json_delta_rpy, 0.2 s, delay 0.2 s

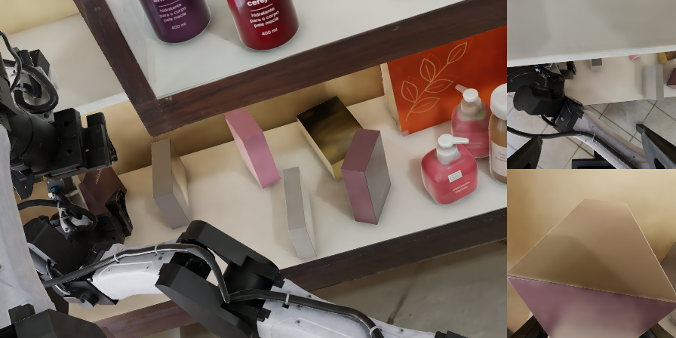R 452 331 47, 98 -5 -20, -4 -100 7, 69. L 274 224 310, 48 -1 -88, 2 -100 2, 92. Camera -298 -117 850, 67 16 -73, -6 -96 -27

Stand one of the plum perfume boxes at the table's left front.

{"right": {"position": {"x": 0.4, "y": -0.2, "z": 0.0}, "rotation": {"roll": 0.2, "pitch": -0.2, "yaw": 0.2}, "grip": 0.75}}
